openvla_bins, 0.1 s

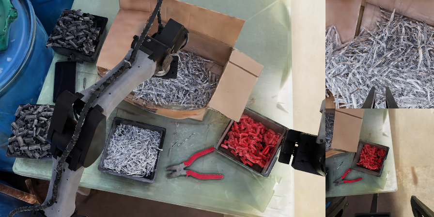R 290 80 596, 11 -6 99, 97 23 -10, 93. L -6 -117 909, 2 0 100, 100 10 -2, 17. Camera 896, 0 -39 -92

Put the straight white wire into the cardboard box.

128 128 128 128 128 128 255 121 132 120 125 125 118 46
